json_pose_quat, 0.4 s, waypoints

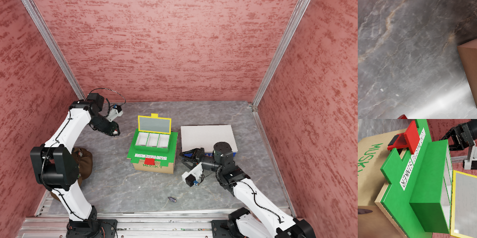R 235 -80 200, 35 89 -29, 29 19 94, 33. L 394 257 157, 19 -26 -95, -46 -88 15, 29. Camera -117 -56 892, 63 0 -77, 0 -100 1
{"right": {"position": [0.235, -0.080, 0.200], "rotation": [0.054, 0.227, 0.769, 0.595], "gripper": 0.033}, "left": {"position": [0.394, 0.257, 0.157], "rotation": [0.109, 0.960, -0.224, 0.125], "gripper": 0.029}}

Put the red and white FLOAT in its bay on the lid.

{"right": {"position": [0.236, -0.080, 0.200], "gripper": 0.032}, "left": {"position": [0.339, 0.162, 0.244], "rotation": [0.102, 0.804, -0.554, 0.189], "gripper": 0.024}}
